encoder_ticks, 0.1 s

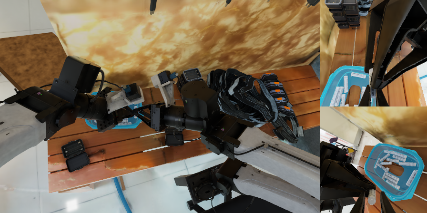R joints 27 61 25 4 -23 37, 258 -107 135, 52 70 -49, 27 -68 -68, 25. L joints -43 108 77 -25 36 39, 264 -79 122, -8 -74 -67, -100 8 3, 9. Camera 89 -30 615, 32 -26 -91, -32 -93 16
2350,2744,2336,2090,1783,2470,25,1555,3277,2921,1764,2459,2490,9

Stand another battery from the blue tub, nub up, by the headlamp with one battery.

2350,2742,2338,2090,1785,2471,25,1555,3277,2921,1764,2459,2490,5
